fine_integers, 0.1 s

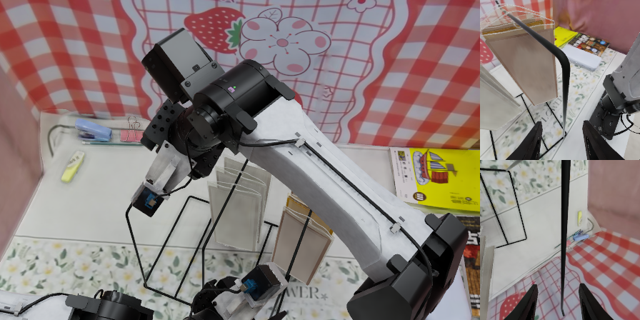R 265 105 283, 25 48 -84, 27 79 54, 48. L 73 -57 213, 54 -68 -50, -79 -61 -2, 46. Camera -87 -29 803, 56 4 -83, 7 -100 0
26502,10479,28336,5051,28112,8102,4802,7272,-5682,21315,21489,-10700,12619,4632

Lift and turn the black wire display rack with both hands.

26720,11599,27159,4716,28623,8699,4644,8606,-6867,22088,20536,-9662,14199,4597
